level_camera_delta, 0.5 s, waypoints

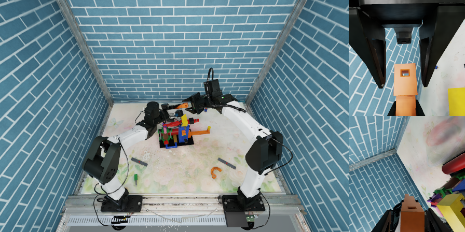R 59 566 555, -74 54 40, 32 80 -50, 45. L 22 583 553, 77 11 63, 31 80 -51, 20. Camera 861, 0 77 64, 100 1 0

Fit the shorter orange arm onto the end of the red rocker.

R501501500500500500455 L500500501500500500480
